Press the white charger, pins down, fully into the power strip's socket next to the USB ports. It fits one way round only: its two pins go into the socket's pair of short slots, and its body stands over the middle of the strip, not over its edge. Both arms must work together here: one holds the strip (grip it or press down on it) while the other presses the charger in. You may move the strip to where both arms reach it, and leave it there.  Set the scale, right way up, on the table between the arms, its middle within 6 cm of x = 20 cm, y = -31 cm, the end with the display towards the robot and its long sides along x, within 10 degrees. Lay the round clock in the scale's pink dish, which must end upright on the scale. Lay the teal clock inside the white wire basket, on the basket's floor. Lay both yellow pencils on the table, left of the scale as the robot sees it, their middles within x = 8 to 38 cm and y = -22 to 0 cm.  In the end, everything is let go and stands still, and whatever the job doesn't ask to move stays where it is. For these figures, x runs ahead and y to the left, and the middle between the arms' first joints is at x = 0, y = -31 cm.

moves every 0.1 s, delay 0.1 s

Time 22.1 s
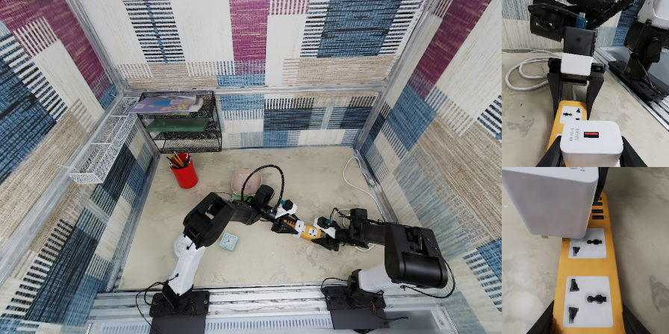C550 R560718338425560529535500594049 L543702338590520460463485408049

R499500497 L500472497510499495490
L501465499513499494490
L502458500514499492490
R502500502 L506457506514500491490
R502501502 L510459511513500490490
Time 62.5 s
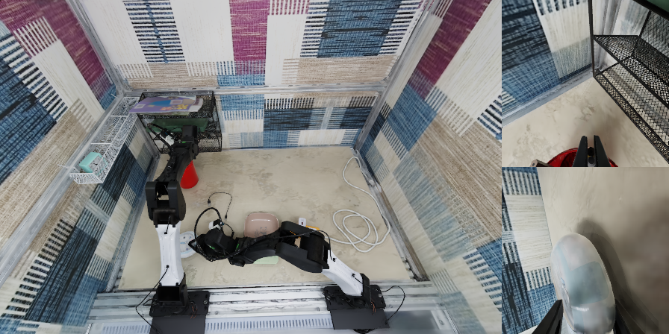C550 R435714327416548526546588486043 L403678424430555546554498584005

R498496500
hold
hold
hold
R504485502 L502491499503500505500
R507469504 L504482497506500510500
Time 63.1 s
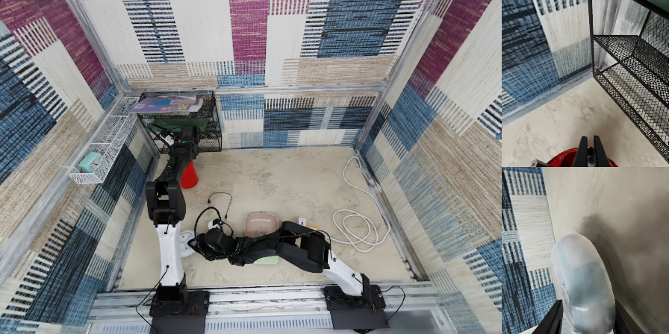C550 R435713327415547526545588487043 L403678424430555546554498584005

R515450505 L510467494510499517500
R521441505 L514451494514499522500
R536450504498500494500 L517440493517498525500
R548468506497500489500 L516435491519497526500
R555496505495499484500 L508438490518496522500
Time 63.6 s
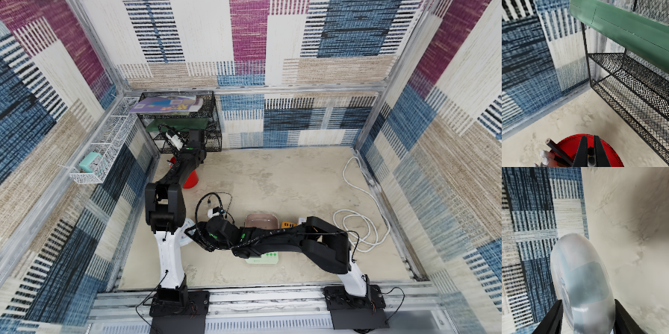C550 R440685328412539528538592488043 L410669420424537553558501582005

R556516505494498481500 L501442490516495517500
R553527503494498480500 L496446491514495512500
R552529500494497480500 L492450490512495508500
R552523499494497482500 L489453488510496506500
R552517499494496484500 L488457487509496504500
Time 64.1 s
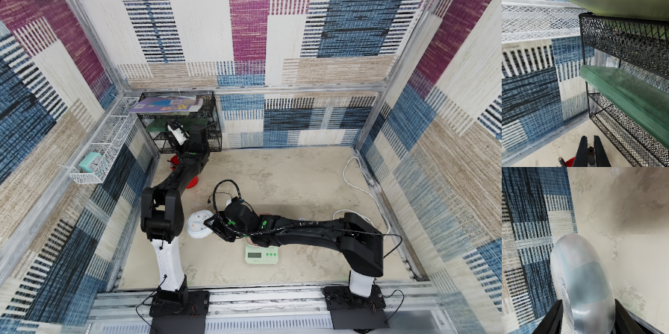C550 R459679332419551528549586485043 L412650417419514557557496582005

R552514500494496485500 L488459487508497503500
R552516500494496484500 L486461488507497503500
R552519499494496484500 L486462489507497502500
R553523497493496483500 L489460487506498500500
R554526497493496484500 L492456485505499498500
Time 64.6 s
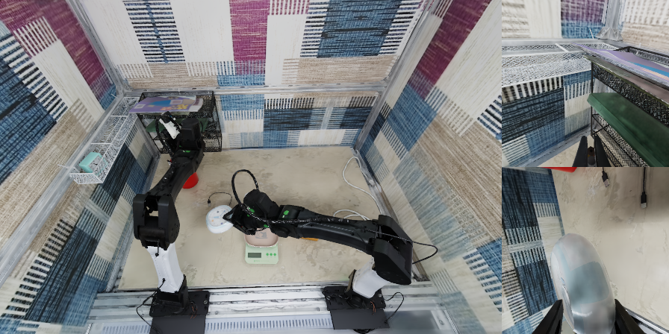C550 R477675335424560526557580483043 L409635413418507557556491582005

R553526497493496484500 L494453483505499496500
R553529496493496485500 L499463478502501491500
R552531495493496486500 L503477476499502487500
R552533494492496487500 L507491475495504484500
R547533494492495488500 L510515475493505483500
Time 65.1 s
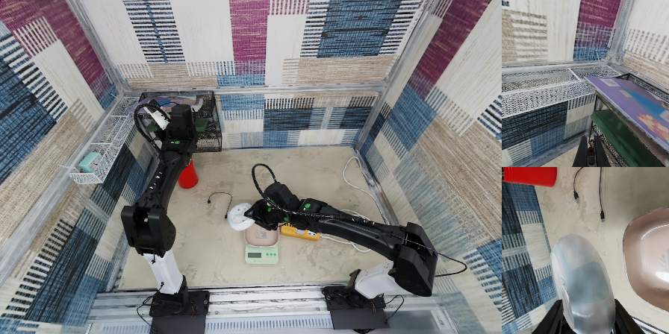C550 R496677338431568526565573481043 L408618405419510557555480581005

R542531493493495489500 L511536475491505482500
R537530492493495490500 L512550475490505482500
R526526490493495492500 L512555477491505482500
R516522489493495494500 L512555478492505482500
R508520488493496495500 L513551478494504481500
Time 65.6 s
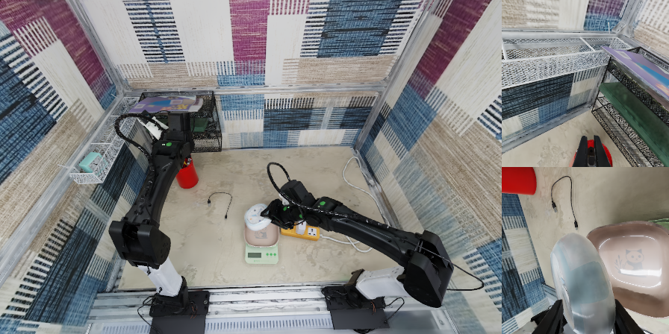C550 R509681340436573525570568480043 L411627394426531560555475580005

R506519488493496495500 L511535485497503486500
R506519489493497495500 L510533485497503486500
R506518489493497495500 L510537483497503485500
R505517491494498496500 L510543479496503483500
R504513494495499497500 L507532485497502487500
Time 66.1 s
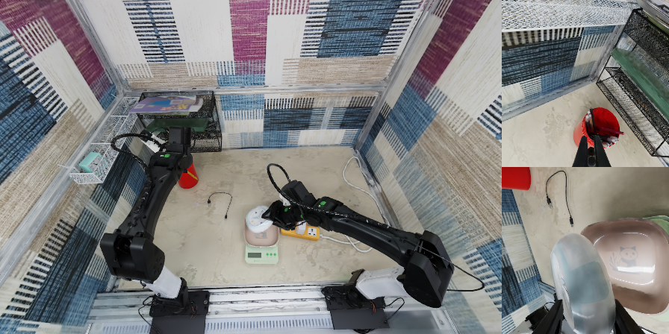C550 R510683339437574521572567480043 L414641385436547561553469579005

R502509497497499498500 L508532486497502487500
R500506499 L508535485497502486500
R499504500 L509543479495503484500
R499502501 L505531486497502487500
L506530486497502487500
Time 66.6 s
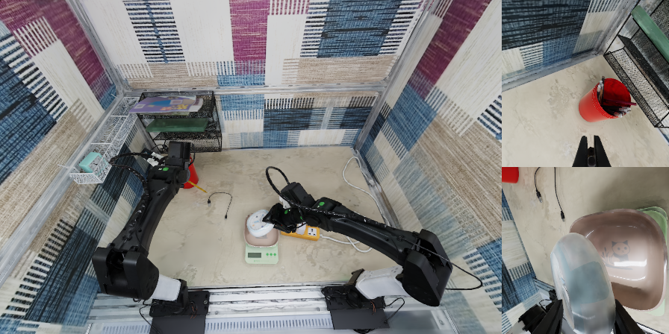C550 R511685337438577518574564479043 L418654377448560561551464578005

L507533485497502486500
L508542480496503484500
L506530487498501487500
L507528489499502487500
L509529489499502486500
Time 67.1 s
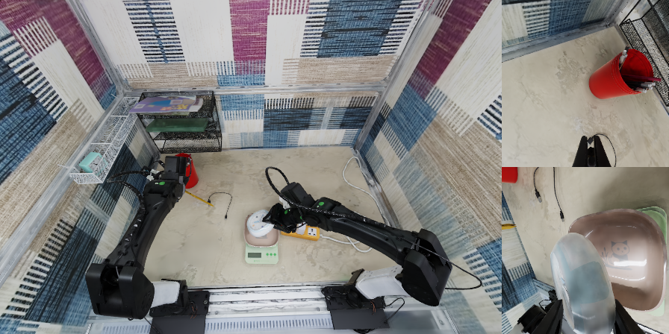C550 R511686337438577517574564479043 L421666368461571559548460579005

L509538482497503484500
L507528489498502487500
L508527490499502486500
L510529489499503485500
L510537482498503484500
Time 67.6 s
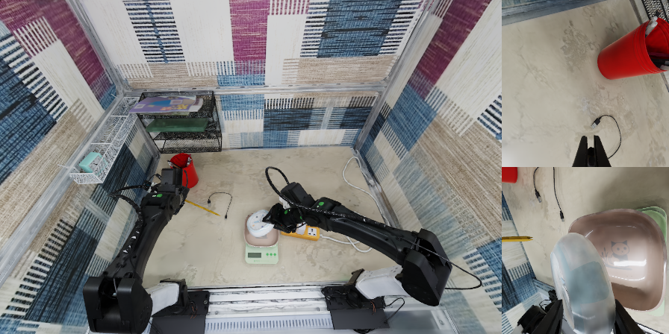C550 R511686337438577517574564479043 L423677361475578557543456579005

L508527488498502487500
L510526490499503487500
L510528489499503485500
L511537482497503483500
L508527488498503487500
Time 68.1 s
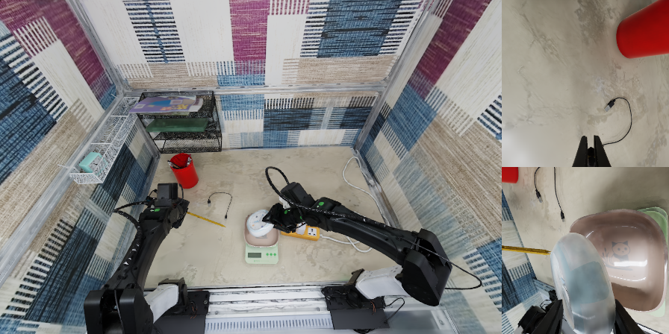C550 R510686337438577518574564479043 L426690352491584554537453580005

L510525490499504487500
L510525490500504487500
L510529486499504487500
L510526487499505488500
L509520492500505489500
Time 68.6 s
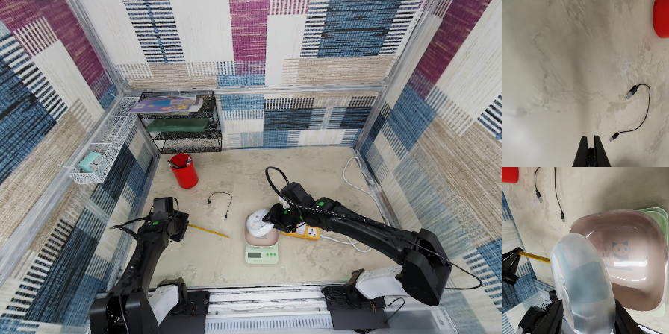C550 R510686337438576518574564479043 L429701344506586550530451582005

L507516495500504491500
L506514496500504493500
L505512497501504494500
L504511497500503495500
L503510497500503496500
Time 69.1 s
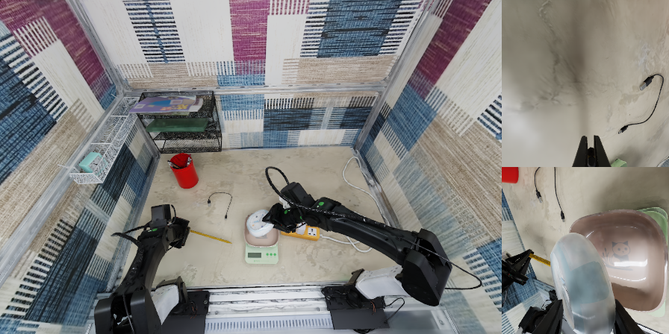C550 R510686337438576518574564479043 L431707340516586549527449582005

L503509498500503496500
L503510497500503496500
L503510497500502496500
L502508498500502497500
L501505500
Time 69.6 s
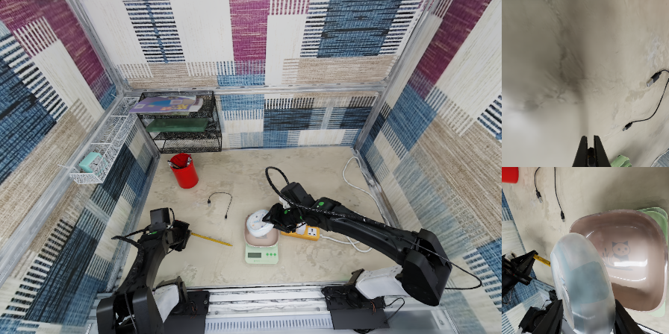C550 R510686337438576518574564479043 L432709339520585548526448581005

L500503501
L500503501
L500504501
L500504500
L501504500
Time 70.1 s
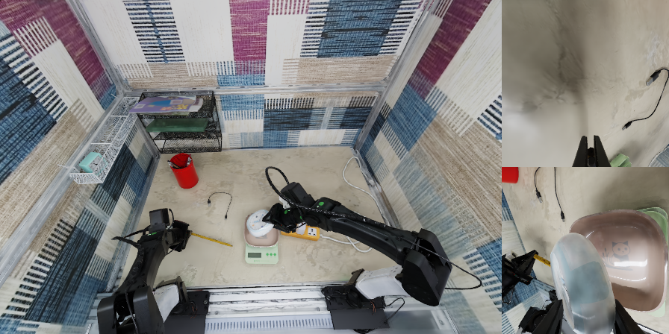C550 R510686337438576518574564479043 L432710339521585549526447581005

L500502500
hold
hold
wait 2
R500508500 L503509505
R500517500 L505517510
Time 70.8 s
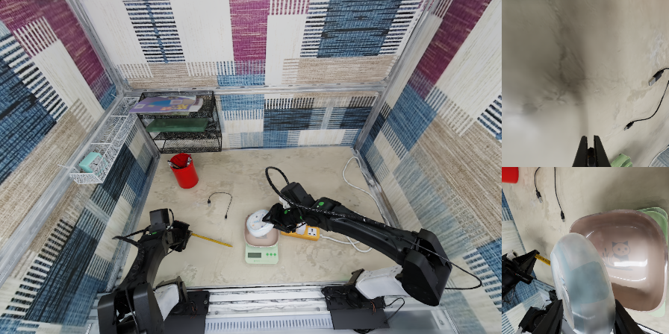C550 R510686337438576518573565479043 L432711339522585548527447581005

R500525500 L506523514
R501529499 L506522518502500501500
R500527500 L502513518504499502500
R499523501 L500507517505498502500
R498516502 L499500513504498502500
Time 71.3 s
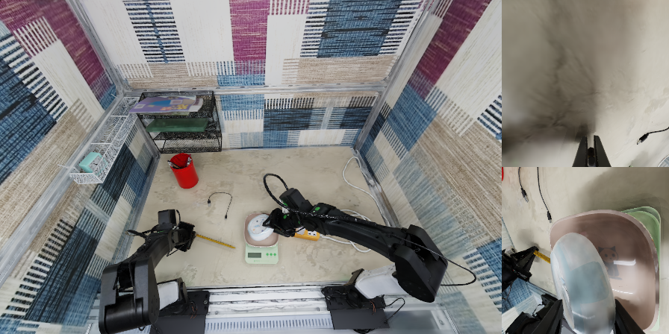C550 R511695337439577517574563478043 L435720342524586546528449581005

R498512502 L499499508503498501500
R498506502 L499499504
R500504501 L499500502
R501503500 L500499503499498501514
R502503499 L501498505499498501514
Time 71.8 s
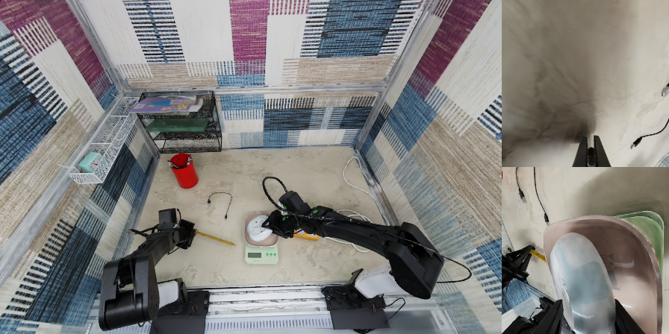C550 R510698338438576518573565479043 L435719345524584549528446579007

R499502497499499500514 L501498505499498501510
R497500497499499500512 L500497504
R497501497499499499508 L499497504
R499501498 L499497503
R502498498 L496486497
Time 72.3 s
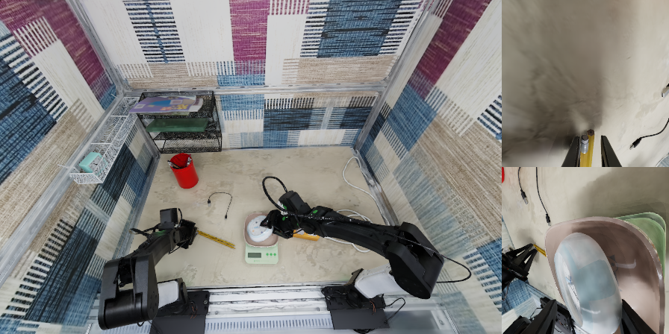C550 R510698338437576518573565479055 L435720345523584549527446580018

R505493498 L492475490
R508490498 L490463485
R509487496 L489458480
R507486497 L494472481497501500500
R506481496 L499473479495502499523
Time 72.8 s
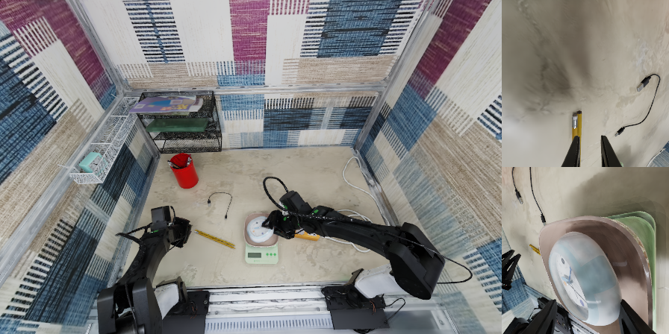C550 R512698337439577518574564479055 L431708343520583553526444579018

R506479496 L501471479494503498523
R507478495 L500462482496503498512
R511466493499499501506 L499455484498502499519
R515455491498499500506 L501456483497503499518
R517450490498499500509 L503471484496503498510
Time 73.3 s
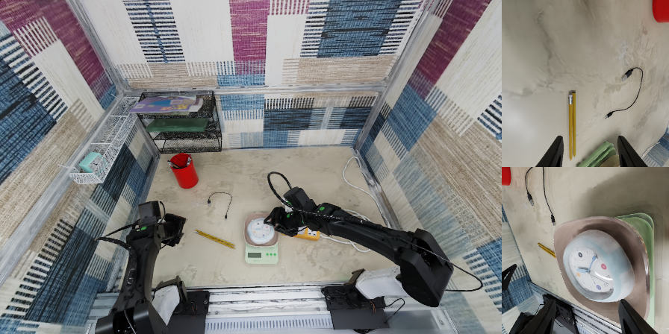C550 R513690338438576519573565479059 L429694339519584551526445579054

R517454488498499499506 L504486486496502498500
R517468485496498497500 L505498488496502498500
R515482484494498496500 L504499491498502498500
R513486486494498496505 L503497495
R512487487495499497505 L502496497
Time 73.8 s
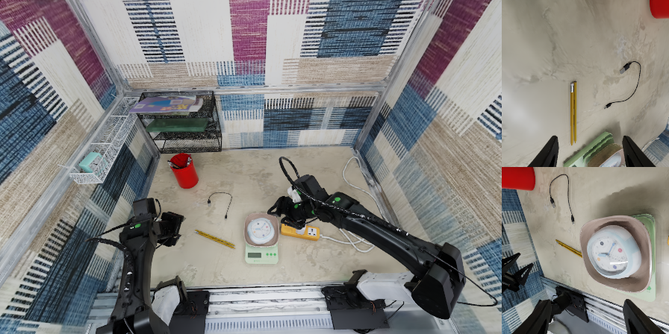C550 R517674337437575521572567480066 L430689336521585548526448581059

R510485489497499498500 L502496498
R509485490498499499500 L501497499
R509485490 L500497500
R508486491 L499497501
R507486491 L499498502
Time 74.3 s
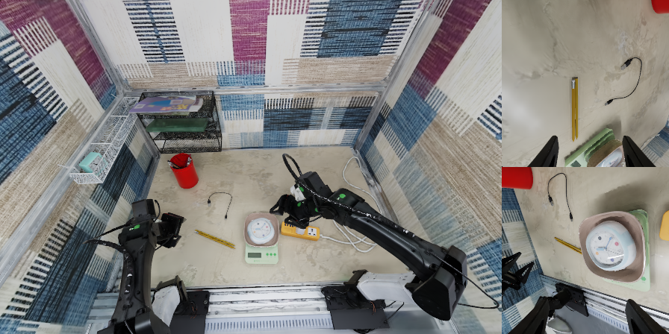C550 R519671336438576519573565479069 L430689335522585548527447581059

R507486492 L499499502
R506488492 L500500501
R506491492
R505493492
R505494492
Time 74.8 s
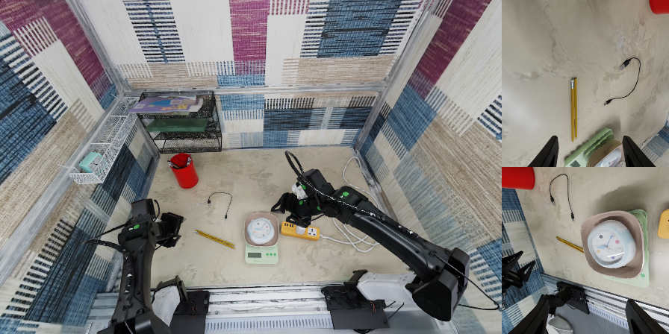C550 R520668336438576519573565479069 L430689335522585548527447580059

R504493493
R504493493
R503494494
R502496496
R501500498
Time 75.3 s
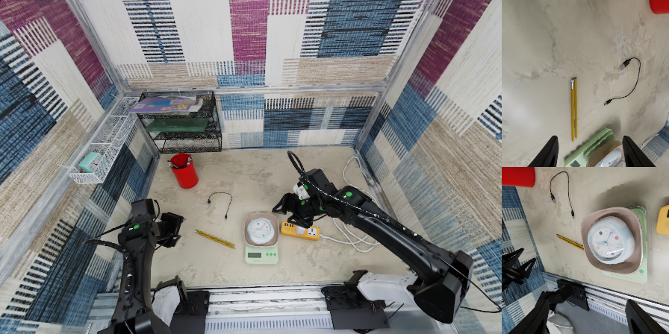C550 R521666335438576518573565479069 L430689335522585548527447580059

hold
hold
hold
hold
hold
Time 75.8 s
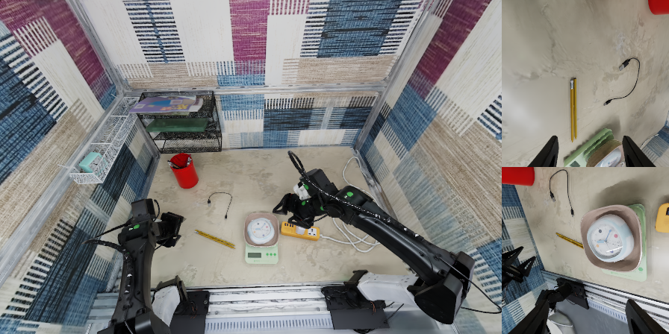C550 R521666334438576518573565479069 L430688335522584549527447580059

hold
hold
hold
hold
hold
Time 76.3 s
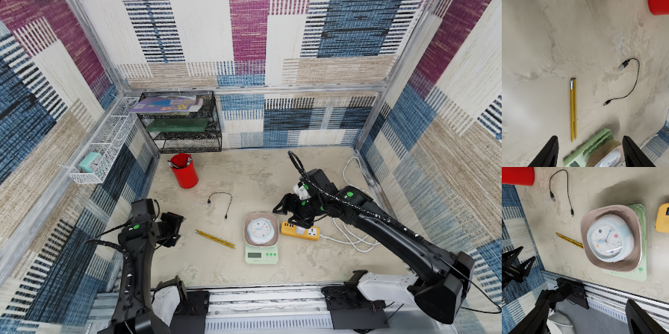C550 R521666334438576518573565479069 L430688335522584549527447580059

hold
hold
hold
hold
hold
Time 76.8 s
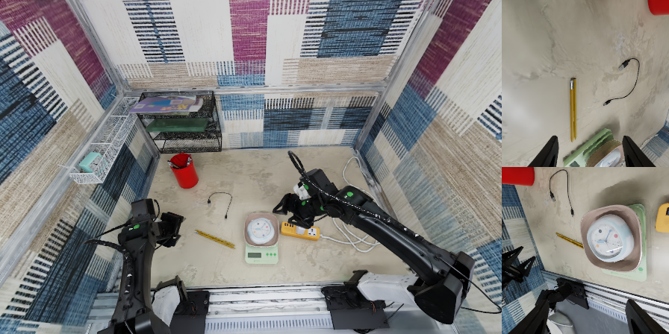C550 R521666334438576518573565479069 L430688335522584549527447580059

done
